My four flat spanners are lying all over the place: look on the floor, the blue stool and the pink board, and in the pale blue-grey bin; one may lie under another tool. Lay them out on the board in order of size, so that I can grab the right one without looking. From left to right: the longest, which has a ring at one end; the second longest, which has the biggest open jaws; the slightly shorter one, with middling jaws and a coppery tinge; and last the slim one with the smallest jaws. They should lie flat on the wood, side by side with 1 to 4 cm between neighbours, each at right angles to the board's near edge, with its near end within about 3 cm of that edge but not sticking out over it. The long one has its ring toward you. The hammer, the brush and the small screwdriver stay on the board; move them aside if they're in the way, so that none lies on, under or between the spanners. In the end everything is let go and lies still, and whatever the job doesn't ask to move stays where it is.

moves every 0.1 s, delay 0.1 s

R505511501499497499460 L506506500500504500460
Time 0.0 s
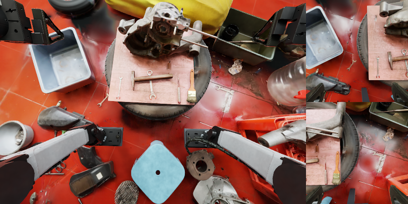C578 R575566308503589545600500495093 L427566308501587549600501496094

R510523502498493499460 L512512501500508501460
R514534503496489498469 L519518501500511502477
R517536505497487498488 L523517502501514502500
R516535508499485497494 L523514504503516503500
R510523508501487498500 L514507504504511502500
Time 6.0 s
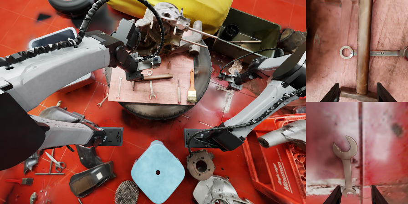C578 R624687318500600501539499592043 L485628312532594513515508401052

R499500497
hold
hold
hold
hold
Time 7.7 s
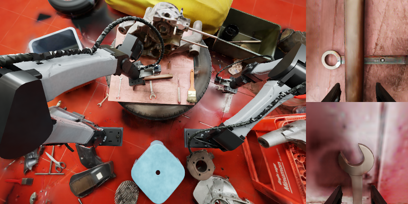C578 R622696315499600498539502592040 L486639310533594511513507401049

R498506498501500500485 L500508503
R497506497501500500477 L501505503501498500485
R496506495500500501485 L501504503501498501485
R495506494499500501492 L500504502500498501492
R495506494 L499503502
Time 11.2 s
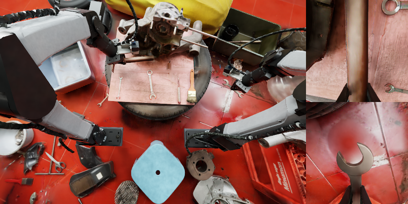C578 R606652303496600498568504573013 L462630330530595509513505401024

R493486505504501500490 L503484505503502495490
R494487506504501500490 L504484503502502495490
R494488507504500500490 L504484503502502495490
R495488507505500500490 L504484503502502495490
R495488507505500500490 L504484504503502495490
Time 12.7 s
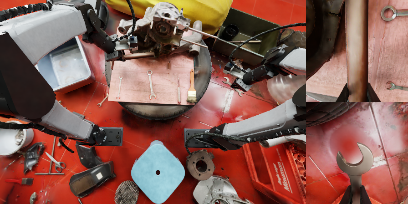C578 R604648305496600502569501572013 L463626331534594510512506401024

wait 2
R495495499500501500490 L499510500
R490490497500503500490 L499520500
R479481494500505500490 L498526500
R470475491500507500490 L497531498500499501490
R464473489499508500490 L497530499
R463475488499509500490 L497529500
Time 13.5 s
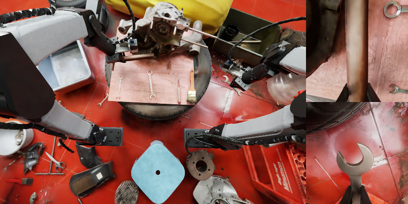C578 R598642304497600504572500570013 L462630331534593512512508401024

R462479487498510501490 L498527501
R462481486497511501490 L498528501
R461484487496512501490 L498529498497499501490
R460485487496512500490 L498529497496499501490
R460488487496512500490 L498528496496499501490
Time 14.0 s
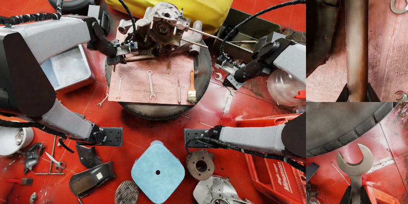C578 R582632302497600504577500564013 L462634332534593514512510401024

R461489487496512499490 L498528496496499501490
R462490488497513498490 L498525495496499501518
R462492488497513498490 L498522495496499501518
R463493489497514497490 L498520495496499501516
R464494490497514497490 L497520493495499502500
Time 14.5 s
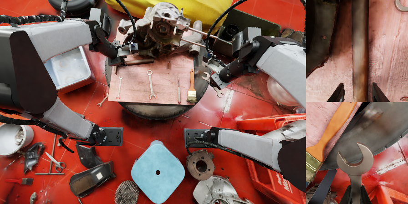C578 R564627299496600503582501557013 L462636333535592515512511401040

R464495492497514497490 L497514492495499502500
R464494495499514497490 L497506491494499502500
R464493498500514497490 L496490492495499502500
R463492501502514497490 L496477493496499502500
R467493503502513497490 L485473487497494500500
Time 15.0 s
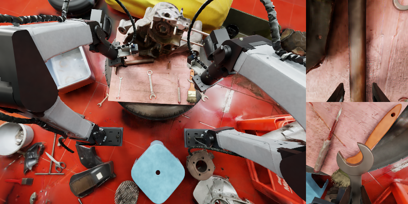C578 R546625295497600498587503549013 L462637332535593512512508401040

R471496504502513497490 L474474479497490499500
R476499505501512497490 L467478472496487498500
R476501505501511497490 L465490467495487497500
R476501506501510497490 L466499466494488497500
R474501507501509497490 L466504466494489497500
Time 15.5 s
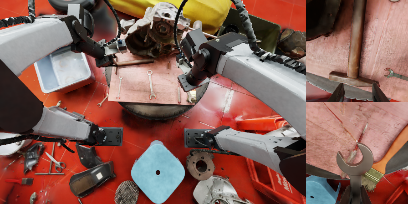C578 R533623294498600498592503540013 L451628326535592517526508404040

R474502508502509497490 L466508469496490497500
R474502508502509497490 L468511471497491497500
R474503507502509497490 L469514472498492497500
R483502509503508497490 L481509483500496499500
R483502509503507497490 L481511486501497499500
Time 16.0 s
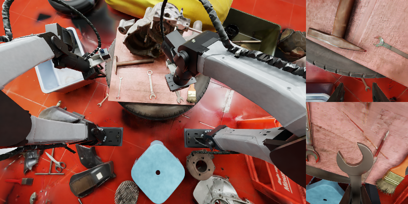C578 R521624293498600497594502533013 L436633314536592517543500410040

R481502509503507497490 L479515486502497499500
R474503510503507497490 L473521481501495498500
R481503509503506497490 L480515485501496499500
R482503509503506497490 L483518488501497499500
R481503510503507497490 L482523487501496499500
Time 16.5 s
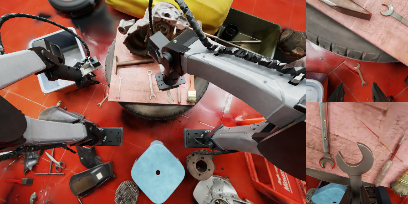C578 R513624294499600497596502527013 L426638309536591522551500414040

R474503511503507498490 L479531483500495498500
R481504509503505498490 L484526485498496498500
R482504509502506497490 L486527488499497498500
R480504510502507497490 L485529489500496498500
R473504511503507498490 L482536484499494498500
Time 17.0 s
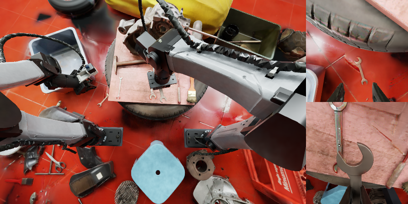C578 R505624295499600498598501521013 L418647305536590526558501419040

R481505508503505498490 L488528486499496498500
R483505508503506497490 L489529489500497499500
R480505511502507497490 L488531491501496499500
R474505514503507498490 L485540486500493498500
R481506511503505498490 L491530488499495499500
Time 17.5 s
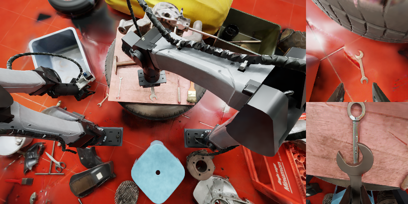C578 R495624297499600498599501514013 L411659300535589529566499425040

R483506510502506497490 L494531491499496500500
R481506511502508497490 L495534494500495501500
R477506514502508498490 L496541491499494500500
R483508510502506498490 L499534490498494500500
R488507509501506497490 L499527495498495502500
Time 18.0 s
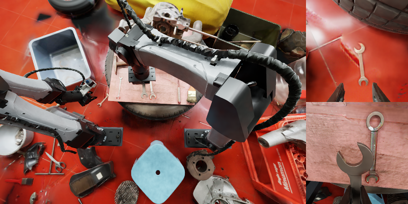C578 R486625300498600498600502507013 L408673296534589531571498430040

R490507509501506497490 L499523499499495503500
R489507509501506498490 L502525496497495502500
R491508507501505498490 L504524493496495501500
R493507506501504498490 L503521493495495501500
R494507506501504498490 L503517494495496502500
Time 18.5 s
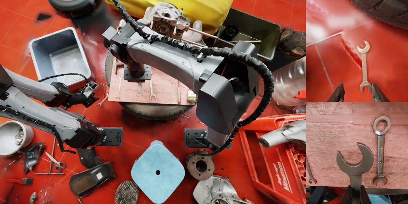C578 R482625302499600498600501500013 L407680296530589535575500434040

R494507506501503498490 L503516493495497502500
R494507505501503498490 L505516492495497501500
R493508505501502498490 L506517490494497501500
R493508505 L506516490494497500500
R495507504 L506513490494498500500
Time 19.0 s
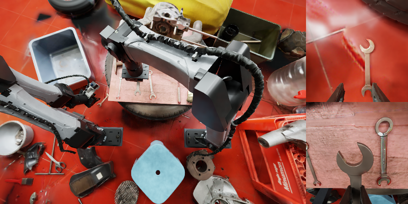C578 R481625303499600498600501496013 L406684297527589536578502437040

R497507504 L505510491495499500500
R498507503 L505508491495499500500
R498507504 L506507491495499500500
R498507504 L506507490494499500500
R498506504 L507507489494500499500
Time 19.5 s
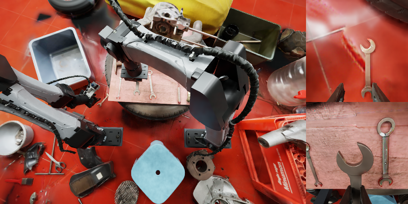C578 R480626303499600498600501496013 L406685297526590536578502438040

R499504503 L506506490495500499500
R499501503 L504504493496500499500
R500499503 L503502495
R500499503 L502501497
R500499503 L502500498
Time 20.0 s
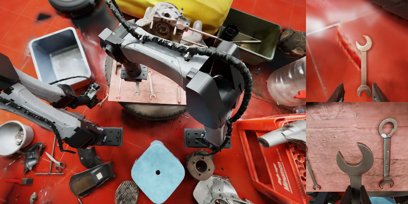C578 R480628303501600498600499496013 L407687295526591532578500438040

R499499502
hold
hold
hold
hold
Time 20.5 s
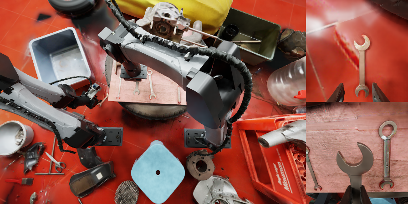C578 R479627304500600499600500496013 L408687294527591531578498438040

R501510499 L501509501
R501519498 L503518500
R503525496 L504523500
R504528494 L501522503503499502500
R502524494 L497516507504499503500
R501522495 L495514509505499504500
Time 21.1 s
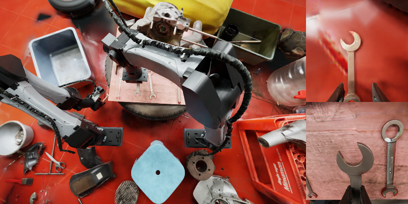C578 R480633303500600499600500496013 L411694291529591528578494438040

R501519496 L494511510504500504500
R502518496 L494509509504500503500
R502517497 L494508507503500503500
R503516496 L496508505503499502500
R503516496 L497507503502499502481
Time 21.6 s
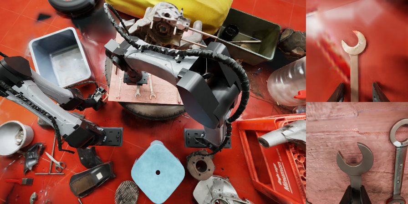C578 R479638303499600500600501496013 L411698293528591531578497438040

R504516495 L498507502501499501481
R504514495498500498520 L500506499500499500477
R504511495498500498520 L501506497499500500486
R504508495498500498516 L501505495498500500485
R504507495 L500504496498500500490
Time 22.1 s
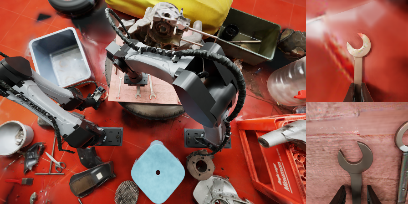C578 R479640303499600500600501496032 L410699295526590534579500438011

R505504495 L500498496498500500490
R505500495 L500492496498500500490
R504493496 L499477496499498500490
R504486496 L498463495499496500490
R504481496498499499510 L494452498501494500490
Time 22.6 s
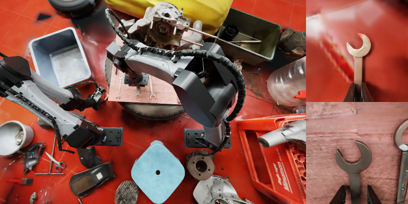C578 R480640302500600499600500496032 L411696293527591532579498439011

R502476496498499500510 L491449501503492501490
R503475496498498501506 L492454499502491499490
R507477492496497501500 L496455494501490498490
R510479488494495502500 L500455493501490497490
R512478487493494503500 L501455494502490498490
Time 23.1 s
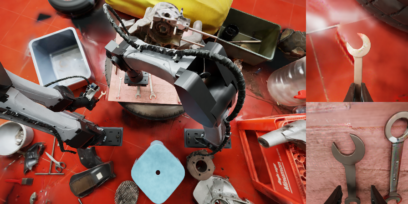C578 R481638301503600496600497496041 L410678291524591535584499445011

R514479486493494504500 L503455495502490498490
R518481485492494504500 L506455495501490497490
R520484486491494504500 L507457494501491496490
R521485490491494504500 L511456494501490497490
R520484492491494504500 L516458494500491496490
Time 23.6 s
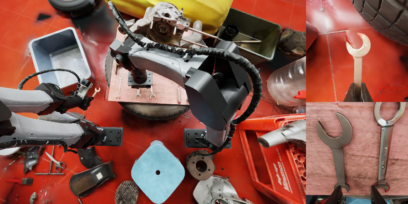C578 R486635297502599489600498503041 L410660290519590540589502455011

R519484494491494504500 L518462494500491496490
R514484494493495504500 L515474495499493496490
R512485494494495504500 L514481495498493497490
R510485493494496504500 L514484496498494498490
R510485494494496503500 L512483498499495499490
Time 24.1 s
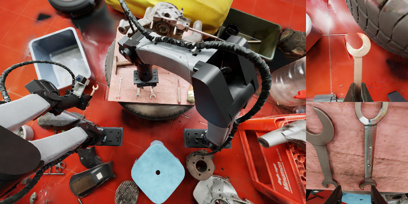C578 R491634297502598482600499507041 L416648288518589541593499463011

R509485495495497503500 L508483501501495500490
R508485496496497503500 L505486501501495500490
R506485496496498504500 L503487502501495501490
R505485497497498504500 L501488503502496502490
R505485497497498504500 L501488504502496502490
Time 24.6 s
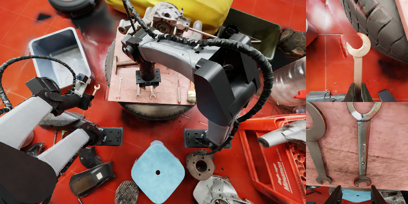C578 R493634296503597477600499510041 L421644287518590540594497466011

R504485497497498504500 L500487505502497502490
R504485497497499504500 L500488505503497502490
R503486498497499503500 L497489506503498503490
R503486498498499503500 L495490507504498503491
R502486498498499503500 L494491508504499503491
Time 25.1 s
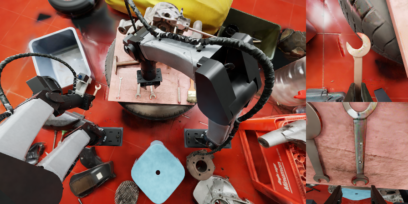C578 R494633296503597476599500511041 L423642286517590539595495469011

R501487499499500504500 L493491508504499503491
R500487500499500504500 L493491509505499504491
R499489500500500503500 L493491509505499504491
R499493499 L493492509505500504491
R500498499 L494494508504500503491
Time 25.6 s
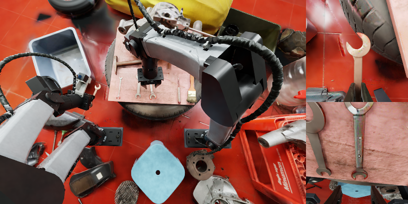C578 R495630296500597474599503511041 L423641286516590540595496470011

L495496506503500502491
L497497505
L498498503
L499499502
hold
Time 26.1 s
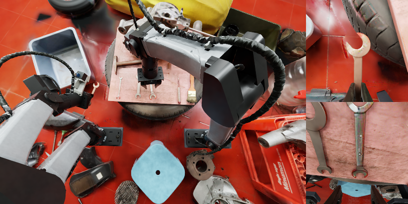C578 R495630296500597474599503511041 L421640288515589542595499470011

hold
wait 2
R500511503
R500520505
R501527507
R503532507
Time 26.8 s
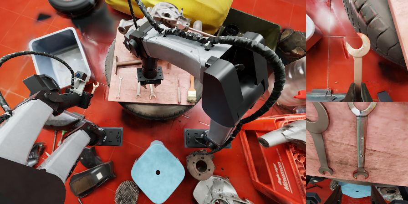C578 R494630297499597475599504511041 L421640288514589543595499470011

R503533508499499498500
R503532508
R503528505
R503525502
R504524499
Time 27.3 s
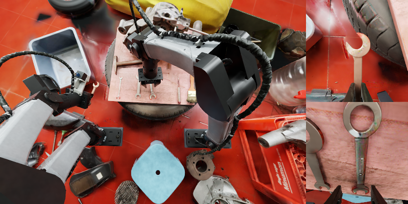C578 R494637299498597476599505512041 L421640288514589543595499470011

R505524498498499498500
R505522497498499497481
R505519498498500497481
R504516498498500497490
R505515498498500497500
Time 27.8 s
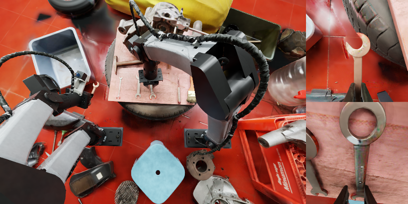C578 R494639299497597476599506512023 L421640288514589543595499470011

R505515497498500497500
R505515497498500497500
R505514497498500497485
R505513497498500497485
R503513497498500498493
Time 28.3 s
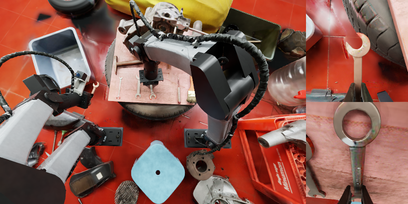C578 R495640300499597476599504512012 L421640288514589543595499470011

R500512497
R500512497
R499512497
R499512497498499499491
R499511497498499499491
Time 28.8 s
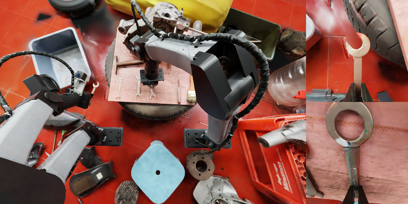C578 R496640300500597476599503511004 L421640288514589543595499470011

R498507497
R497501498
R495490496
R494478493
R491461487
R488447482
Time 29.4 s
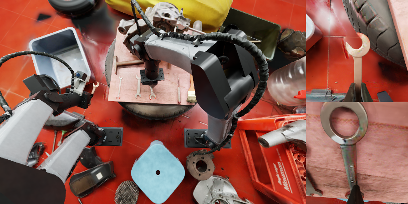C578 R496639299501597474599502512000 L421640288514589543595499470011

R489453484
R493462488
R498474493
R498481495
R497482496501502502500
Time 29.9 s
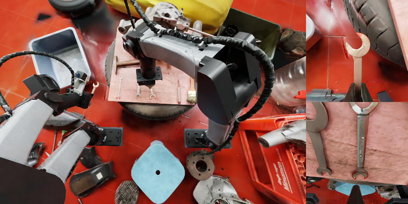C578 R494630296503596473599501513000 L421640288514589543595499470011

R496482497501502503500
R496484498502501503500
R496487499502500503500
R497494499
R498499499
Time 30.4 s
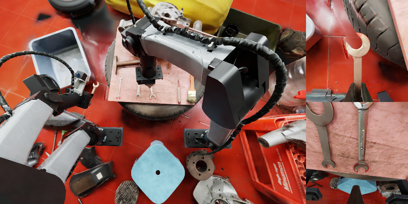C578 R494626295500597475599503512000 L421640288514589543595499470011

R499502500
R500502500
R500502501
R500502501
R500502501
R500502501
R500502500
R500502501
R500502501
R500502501
R500502501
R500502501
R500502501
R500502501
R500502500
R501514507501500499538
R503525514502500498538
R504524512501500498524
R505526512502499497500
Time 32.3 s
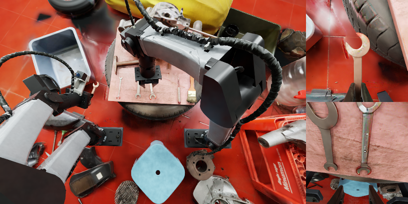C578 R492628296500597475599503512036 L421640288514589543595499470011

R508524513503499497500
R509520511502499497500
R510521510501499497500
R510520509501499497500
R509517507501499497500
